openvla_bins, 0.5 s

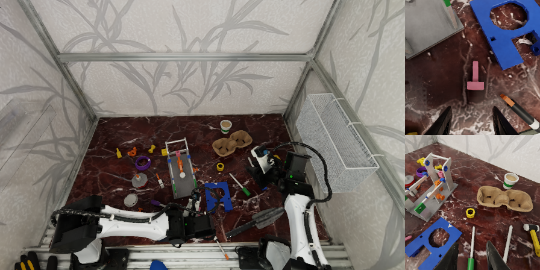R 189 121 793, -55 -20 81, 77 -50 40, 35. L -37 331 803, 15 17 97, 96 20 -18, 49. Camera 892, 0 -63 -78

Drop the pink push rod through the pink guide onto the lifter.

128 128 128 128 128 128 94 129 129 129 128 129 129 132
